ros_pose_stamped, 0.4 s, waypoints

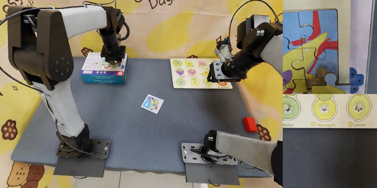R 252 -267 158, 33 2 -94, 6 -100 0, 46. L 376 150 106, 13 1 -99, -3 -100 -1, 28. Camera -88 3 558, 54 4 -84, 5 -100 -1
right_pose: {position: {x: 0.2516, y: -0.2670, z: 0.1580}, orientation: {x: -0.985, y: -0.029, z: -0.169, w: 0.004}}
right_gripper: {position: 0.0463}
left_pose: {position: {x: 0.3760, y: 0.1503, z: 0.1062}, orientation: {x: -0.998, y: 0.015, z: -0.067, w: 0.006}}
left_gripper: {position: 0.0276}

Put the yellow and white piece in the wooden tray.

right_pose: {position: {x: 0.2517, y: -0.2668, z: 0.1579}, orientation: {x: -0.985, y: -0.029, z: -0.169, w: 0.004}}
right_gripper: {position: 0.0464}
left_pose: {position: {x: 0.3717, y: 0.1573, z: 0.0980}, orientation: {x: -0.998, y: 0.012, z: -0.061, w: 0.006}}
left_gripper: {position: 0.0170}
